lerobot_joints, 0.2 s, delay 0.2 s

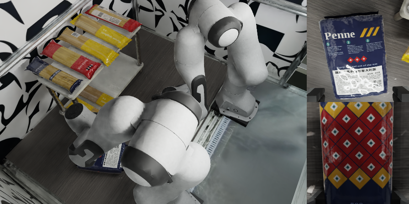R joints 47 24 9 -159 -4 180 103, 173 -5 12, -8 0 -100, 3 -100 0, 59. L joints -11 -13 14 -163 1 144 24, 336 310 168, -11 -5 -99, 38 -93 0, 77. Camera -109 516 1177, 32 -43 -84, -82 -57 -2
{"right_j1.pos": 47.2, "right_j2.pos": 23.6, "right_j3.pos": 8.9, "right_j4.pos": -159.1, "right_j5.pos": -4.5, "right_j6.pos": 180.0, "right_j7.pos": 103.0, "right_grip.pos": 75, "left_j1.pos": -11.1, "left_j2.pos": -12.7, "left_j3.pos": 14.0, "left_j4.pos": -163.1, "left_j5.pos": 0.6, "left_j6.pos": 144.0, "left_j7.pos": 24.5, "left_grip.pos": 99}

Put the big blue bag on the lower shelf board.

{"right_j1.pos": 36.9, "right_j2.pos": 12.2, "right_j3.pos": 17.8, "right_j4.pos": -162.7, "right_j5.pos": -2.9, "right_j6.pos": 171.5, "right_j7.pos": 100.0, "right_grip.pos": 22, "left_j1.pos": -10.0, "left_j2.pos": -1.5, "left_j3.pos": 16.9, "left_j4.pos": -154.8, "left_j5.pos": -5.9, "left_j6.pos": 149.1, "left_j7.pos": 32.2, "left_grip.pos": 100}
